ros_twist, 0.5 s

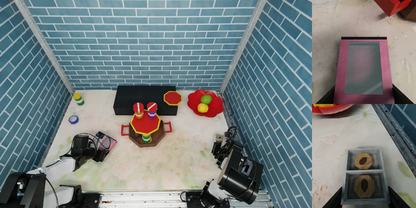R 273 -446 32, 75 -20 -63, -27 -96 -2, 62. L 258 239 29, 55 -32 -77, -47 -88 2, 70. Camera -120 -52 890, 64 -2 -77, -1 -100 1

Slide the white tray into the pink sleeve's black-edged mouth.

right_twist: {linear: {x: 0.001, y: 0.000, z: 0.001}, angular: {x: 0.00, y: 0.00, z: 0.00}}
right_gripper: {position: 0.049}
left_twist: {linear: {x: 0.000, y: -0.002, z: 0.001}, angular: {x: 0.01, y: -0.01, z: -0.01}}
left_gripper: {position: 0.057}
